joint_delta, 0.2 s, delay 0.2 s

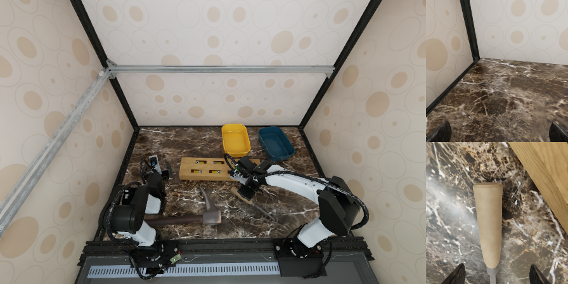R joints 42 92 61 -51 3 -8, 233 -107 80, 14 6 -99, 76 -65 7, 63. L joints -3 91 12 71 -19 1, 362 341 131, 95 28 -14, 28 -96 -6, 93. Camera -127 72 886, 64 -2 -77, -2 -100 1

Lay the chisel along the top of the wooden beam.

R504503507473496496499
